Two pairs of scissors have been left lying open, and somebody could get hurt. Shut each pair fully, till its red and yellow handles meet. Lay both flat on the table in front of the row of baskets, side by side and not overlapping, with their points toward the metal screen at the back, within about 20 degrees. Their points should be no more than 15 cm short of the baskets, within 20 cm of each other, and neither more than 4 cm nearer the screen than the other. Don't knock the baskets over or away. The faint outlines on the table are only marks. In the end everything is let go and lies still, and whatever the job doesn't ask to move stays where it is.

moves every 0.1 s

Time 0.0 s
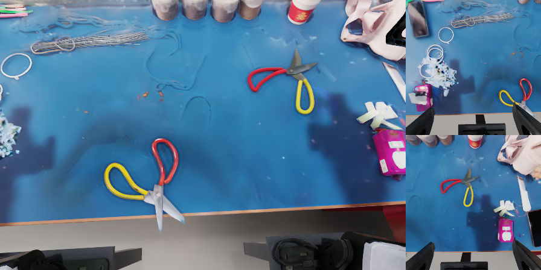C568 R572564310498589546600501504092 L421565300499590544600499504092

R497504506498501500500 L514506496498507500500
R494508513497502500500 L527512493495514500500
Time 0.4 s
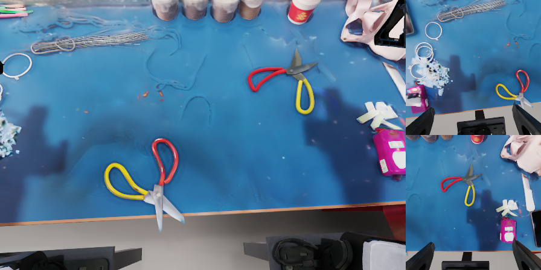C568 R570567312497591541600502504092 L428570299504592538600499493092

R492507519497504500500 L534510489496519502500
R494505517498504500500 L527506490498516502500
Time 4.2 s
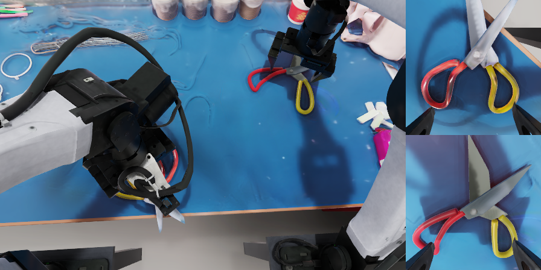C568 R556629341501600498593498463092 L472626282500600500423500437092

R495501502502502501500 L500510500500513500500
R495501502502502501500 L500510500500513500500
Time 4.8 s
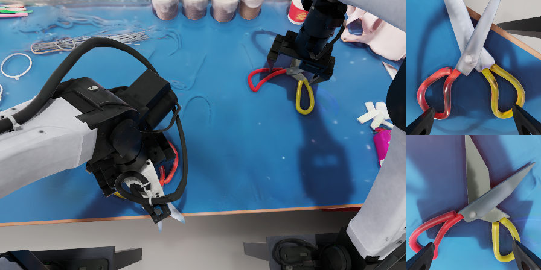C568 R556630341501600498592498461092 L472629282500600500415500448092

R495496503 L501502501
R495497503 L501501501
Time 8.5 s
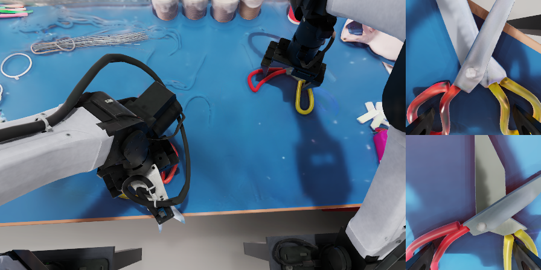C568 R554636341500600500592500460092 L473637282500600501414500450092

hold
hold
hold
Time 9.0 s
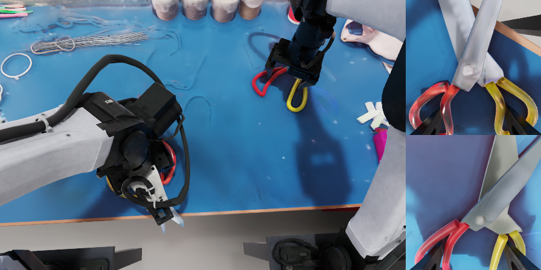C568 R554636341501600500592499460072 L473637281499600500414499450073

R500500500500500501460 L502498500500500499460
R500499500500500501460 L501497501500500499460
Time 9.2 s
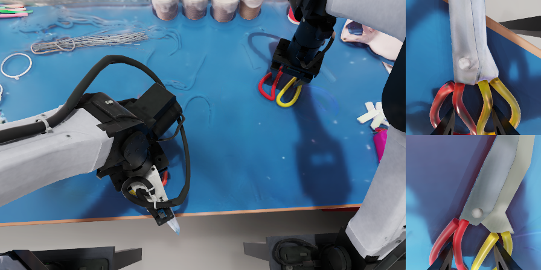C568 R554636341501600500592499460047 L473637281499600500414499449041

R500500500500500501460 L501498501500500499460
R500500500500500500460 L502498502500500499461
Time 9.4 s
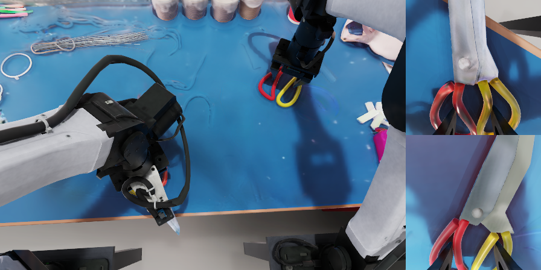C568 R554636341501600500592499460047 L473637281499600500414499449039

R500500500500500500460 L502498502500500499461
L502498502500500499461
R500493500 L502491502
R500486500 L502484502
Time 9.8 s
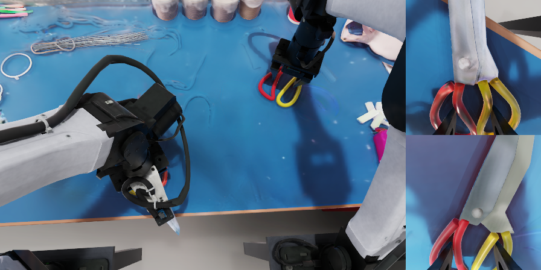C568 R554636341501600499592499460046 L472637280498600499414498449039

R500474501 L503472503
R500462504 L505461508503500497490
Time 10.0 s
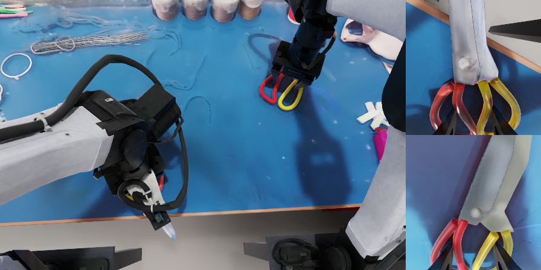C568 R554635338501600494592497461046 L470635278495600494414493449039

R500464512505500501490 L510464514507500495490
R499470517508500501490 L512472517508500494490
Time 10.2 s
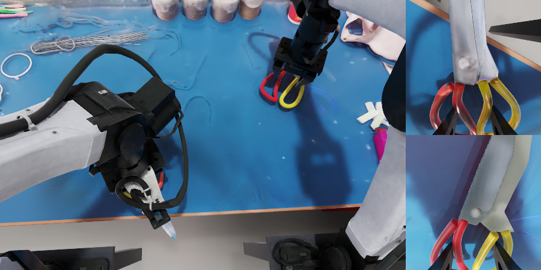C568 R554633338500600494592498461046 L471631279497600496414495449039

R500476514508500500490 L509481513506500496490
R501477512507500500490 L507484511505500496490
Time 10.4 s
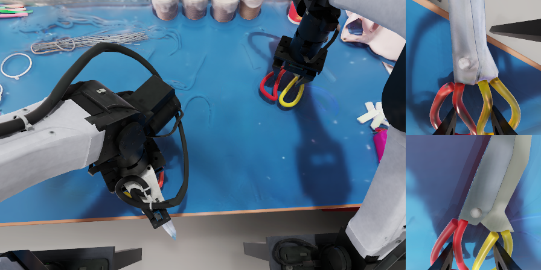C568 R553633339500600494592498460046 L471631279497600496414495449039

R502477511507500499490 L508484512506500496490
R501477512507500499490 L508484512506500496490
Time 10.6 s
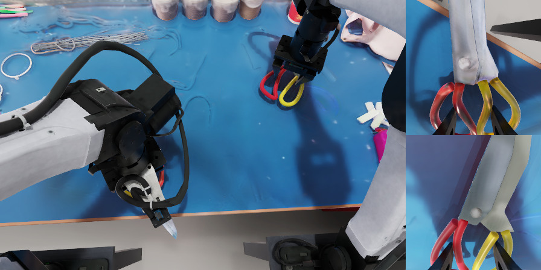C568 R553632339500600495592498460046 L472630280498600497414497449039

R501479510506500500490 L506486510505500497490
R501482508505500500490 L503491506503500498490
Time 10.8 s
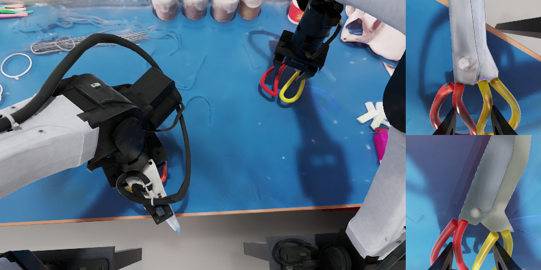C568 R553629341499600498592500460046 L473627281500600500414500449039

R501488504504500500490 L501496503
R501495502 L500499502
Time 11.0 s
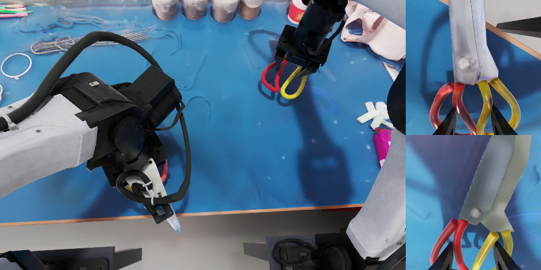C568 R553627341499600500592501460046 L473627282500600500414500449039

hold
R502503498
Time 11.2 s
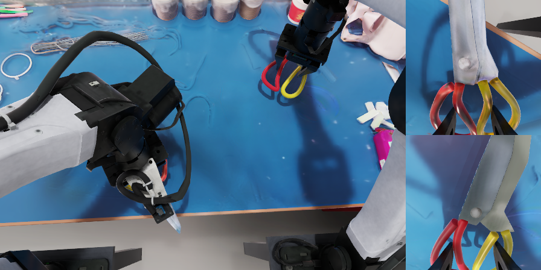C568 R553626341499600501592501460045 L474627282500600501414500449039

R502503499
R501503498
R501503498
R501503498
R501502498
R501503498
R501502498
R501502498
R500502498
R500502498
R501502498
R501502499
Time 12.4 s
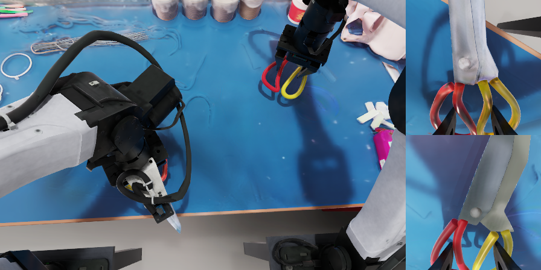C568 R553627341499600500592501460045 L474627282500600501414501449039

hold
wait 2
R491501501500493500490 L501498507500492500490
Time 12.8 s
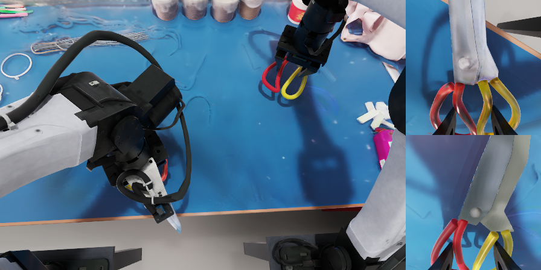C568 R553627341499600500592501461045 L474626282500600501414501449039

R483501502500486500490 L501496513500484500490
R476500503500481500490 L501498518499477501490
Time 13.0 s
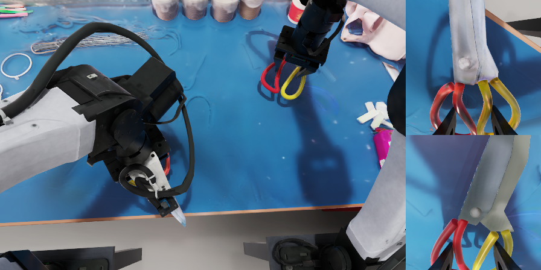C568 R552627341500600500593500464045 L475625284502600503416503446039

R471500505500477500490 L499503518497473502490
R470500508500477500490 L497506517497471502490
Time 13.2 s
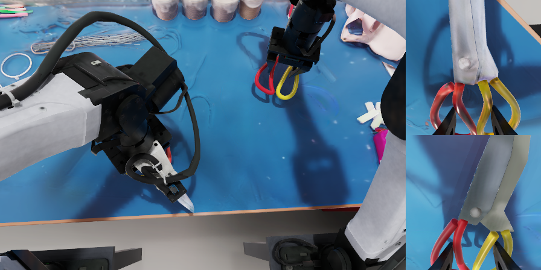C568 R547626341500600500597501478045 L475624288501600502425503434039

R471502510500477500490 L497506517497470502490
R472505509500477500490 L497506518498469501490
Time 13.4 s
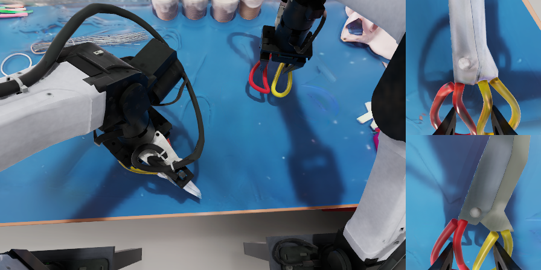C568 R543625341499600500599501489038 L476624291501600502435502424039

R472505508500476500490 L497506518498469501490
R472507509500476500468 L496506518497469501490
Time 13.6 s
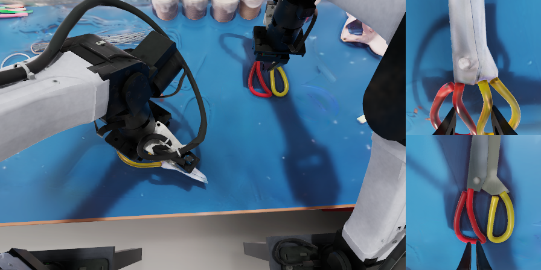C568 R538625342499600502600501501002 L476624294501600502447502416039

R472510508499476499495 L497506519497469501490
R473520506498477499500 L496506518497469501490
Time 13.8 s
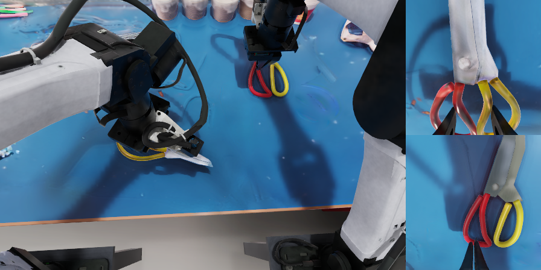C568 R534625343499600502599501513000 L476624298501600502459502409039

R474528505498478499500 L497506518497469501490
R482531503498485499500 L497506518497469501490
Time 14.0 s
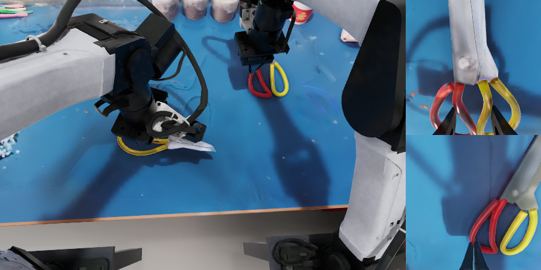C568 R531629343500600501597500523000 L476624301501600502473502404039

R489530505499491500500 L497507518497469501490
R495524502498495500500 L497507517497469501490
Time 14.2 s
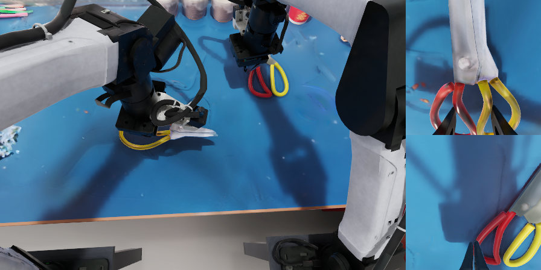C568 R529630345499600503596500527000 L476624305501600502486502401039

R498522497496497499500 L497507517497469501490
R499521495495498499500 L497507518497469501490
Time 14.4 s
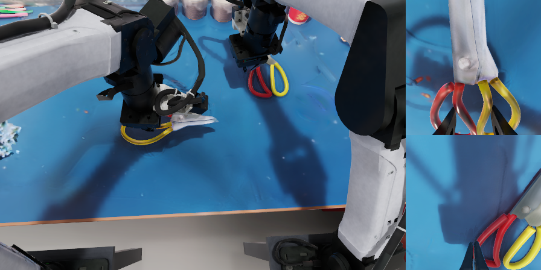C568 R529631345499600503596500528000 L476624308500600502501502400039

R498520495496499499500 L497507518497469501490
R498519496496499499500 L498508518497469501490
